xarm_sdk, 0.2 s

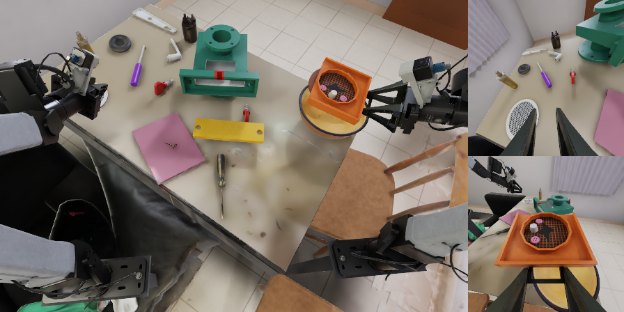R 309 -309 186, 48 80 -36, 86 -50 5, 52. L 438 333 136, 86 -28 -42, -43 -85 -31, 30. Camera -26 46 605, 46 -7 -89, -8 -100 4
right.set_servo_cartesian([309.3, -309.4, 185.7, 172.0, -68.7, 67.5])
right.set_gripper_position(478)
left.set_servo_cartesian([438.2, 332.7, 136.0, -143.9, -58.4, -58.4])
left.set_gripper_position(274)

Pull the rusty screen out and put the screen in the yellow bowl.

right.set_servo_cartesian([319.4, -323.0, 186.7, 178.9, -70.1, 58.1])
right.set_gripper_position(108)
left.set_servo_cartesian([438.4, 332.5, 136.1, -144.0, -58.3, -58.3])
